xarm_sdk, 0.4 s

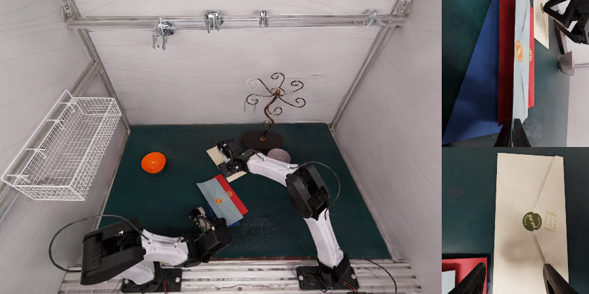R 445 26 44, 48 22 -85, 51 -86 7, 62. L 191 58 44, 75 -35 -56, 31 -56 77, 2. Camera -122 63 883, 64 0 -77, -1 -100 -1
right.set_servo_cartesian([444.9, 26.4, 44.2, 175.3, -31.6, 33.2])
right.set_gripper_position(581)
left.set_servo_cartesian([190.6, 57.7, 43.5, 126.0, -18.3, 52.1])
left.set_gripper_position(15)

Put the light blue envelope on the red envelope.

right.set_gripper_position(586)
left.set_servo_cartesian([193.2, 51.9, 36.9, 125.0, -17.3, 53.0])
left.set_gripper_position(235)
